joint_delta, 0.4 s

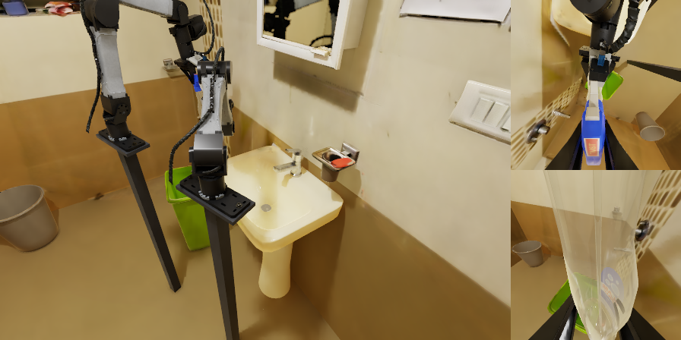R joints 40 153 73 65 -35 -17, 368 203 138, 24 95 -22, 97 -21 13, 46. L joints 0 99 82 -66 4 92, 345 215 313, 13 -7 -99, -99 5 -14, 25. Camera -319 -622 638, 63 50 -60, 62 -78 0

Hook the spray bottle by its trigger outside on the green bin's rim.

R499499504497495499546 L501499500506498501475
